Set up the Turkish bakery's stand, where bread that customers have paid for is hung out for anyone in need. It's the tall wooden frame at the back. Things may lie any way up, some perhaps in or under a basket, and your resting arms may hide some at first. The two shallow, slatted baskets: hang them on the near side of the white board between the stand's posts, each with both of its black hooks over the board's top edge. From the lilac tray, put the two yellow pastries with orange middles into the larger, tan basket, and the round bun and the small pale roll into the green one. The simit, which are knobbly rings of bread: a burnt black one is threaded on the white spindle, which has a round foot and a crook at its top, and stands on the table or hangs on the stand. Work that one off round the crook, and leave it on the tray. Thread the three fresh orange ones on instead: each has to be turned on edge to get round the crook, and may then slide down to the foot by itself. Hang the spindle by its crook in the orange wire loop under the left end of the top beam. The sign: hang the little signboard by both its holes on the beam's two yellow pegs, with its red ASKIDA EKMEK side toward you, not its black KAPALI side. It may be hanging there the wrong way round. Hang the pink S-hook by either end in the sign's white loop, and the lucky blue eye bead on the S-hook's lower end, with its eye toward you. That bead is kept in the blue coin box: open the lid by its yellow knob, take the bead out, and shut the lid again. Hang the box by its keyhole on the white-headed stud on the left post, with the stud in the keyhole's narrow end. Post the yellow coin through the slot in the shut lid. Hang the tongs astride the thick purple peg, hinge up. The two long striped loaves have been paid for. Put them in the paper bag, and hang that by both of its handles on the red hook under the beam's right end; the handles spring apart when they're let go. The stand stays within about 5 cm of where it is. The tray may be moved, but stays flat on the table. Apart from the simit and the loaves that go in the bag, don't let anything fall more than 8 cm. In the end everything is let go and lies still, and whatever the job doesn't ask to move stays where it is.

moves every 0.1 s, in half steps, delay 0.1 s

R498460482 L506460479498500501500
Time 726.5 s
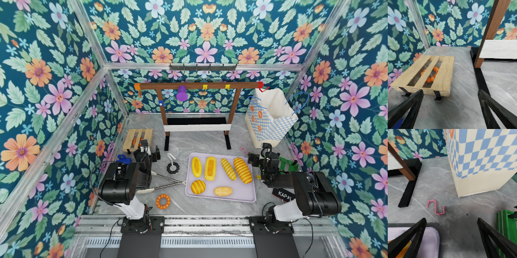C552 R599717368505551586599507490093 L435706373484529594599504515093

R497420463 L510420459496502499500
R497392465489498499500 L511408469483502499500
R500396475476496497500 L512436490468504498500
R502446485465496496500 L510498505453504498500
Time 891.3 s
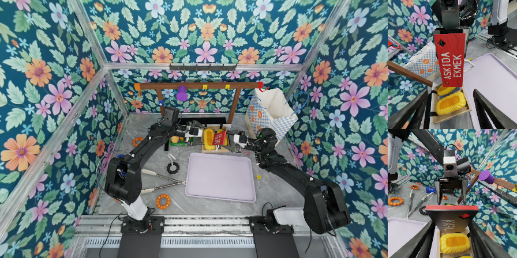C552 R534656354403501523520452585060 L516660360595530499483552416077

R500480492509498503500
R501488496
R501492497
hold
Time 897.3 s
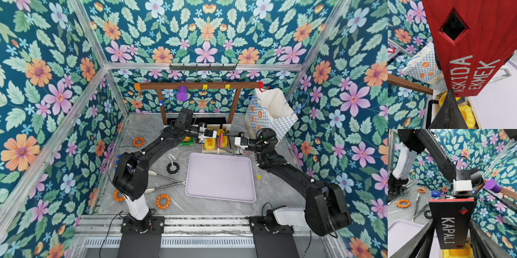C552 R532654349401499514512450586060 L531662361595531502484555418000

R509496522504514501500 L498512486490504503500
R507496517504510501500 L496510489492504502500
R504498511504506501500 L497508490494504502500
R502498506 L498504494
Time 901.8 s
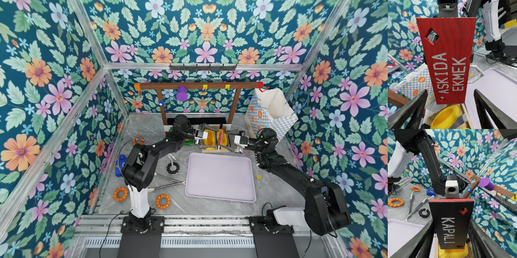C552 R533654352402498520518448584060 L530664359598504480481553418079

L501506510496494501500
L502504508
L502502506
hold
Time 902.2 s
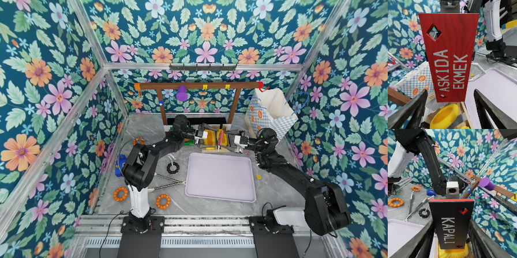C552 R533654352402498520518448584060 L530665360598504481482552417079

hold
hold
hold
hold
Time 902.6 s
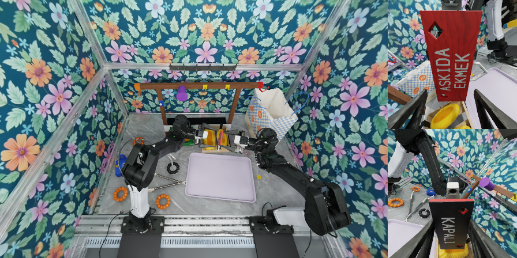C552 R533654352402498520518448584060 L530665360598504482483552416079

hold
L507500496
L515502493
L519502494
L517502495
L519500494
L519498494
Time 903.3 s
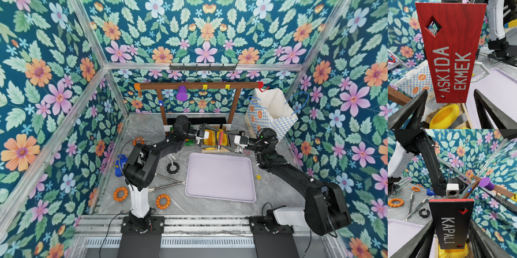C552 R533654352402498520518448584060 L532666360598504483483551416079

L523496493
L521496493
L516494497
L508490500
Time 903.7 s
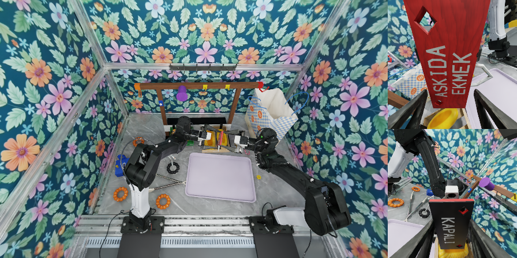C552 R533654352402498520518448584060 L534667359598504483483551416079

L506488500502500499495
L506488498502502499495
L506486498504502499492
L506486498504502499492
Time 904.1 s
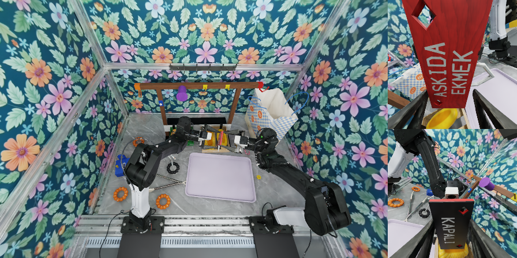C552 R533654352402498520518448584060 L534667359598505483483550415074

L504486499503502497492
L501492497504500499492
L500496500502500499492
L500496500504500499492
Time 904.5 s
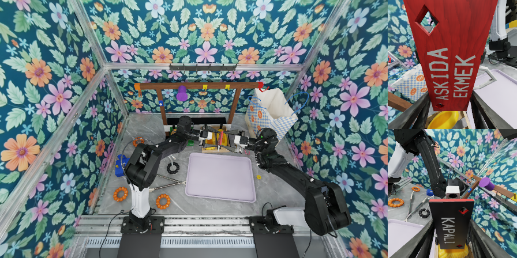C552 R533654352402498520518448584060 L535666359598505483483550415063

L499496498502500499492
L500496500502500499492
L500496500502500499495
L499496498502500499506
